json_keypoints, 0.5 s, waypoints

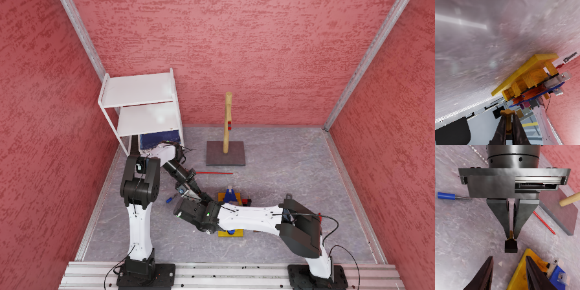R 252 125 105, 74 16 -66, 55 -71 44, 38. L 301 137 70, -40 -67 -63, 53 -73 44, 7. Camera -116 57 901, 63 0 -77, 1 -100 1
{"right": {"points": [164.1, 105.8, 183.6, 236.5, 145.1, 91.8, 268.1, 103.9, 117.2]}, "left": {"points": [349.1, 217.1, 145.7, 308.2, 127.1, 76.4, 294.0, 146.7, 64.5]}}

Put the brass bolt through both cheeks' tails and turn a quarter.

{"right": {"points": [186.6, 109.6, 165.4, 258.8, 146.9, 72.3, 290.4, 104.5, 98.6]}, "left": {"points": [349.1, 217.1, 145.7, 306.4, 129.6, 74.9, 295.8, 144.1, 66.1]}}
